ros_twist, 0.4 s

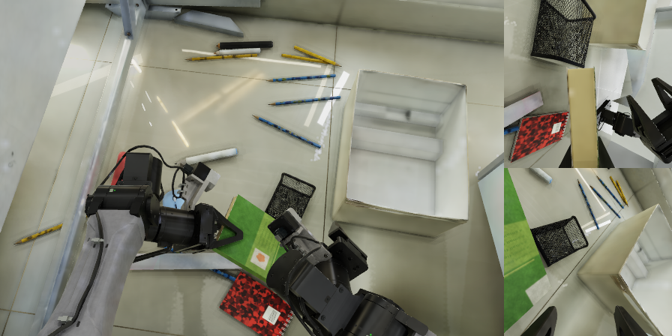R 249 -46 183, 73 -4 -68, 48 -68 56, 55. L 251 105 154, 3 -84 -55, 1 -55 84, 15. Camera 105 64 845, 37 2 -93, 6 -100 0

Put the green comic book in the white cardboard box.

right_twist: {linear: {x: 0.065, y: -0.020, z: 0.009}, angular: {x: -0.18, y: -0.23, z: 0.27}}
right_gripper: {position: 0.056}
left_twist: {linear: {x: 0.179, y: -0.024, z: 0.033}, angular: {x: 0.29, y: 0.23, z: 0.48}}
left_gripper: {position: 0.000}
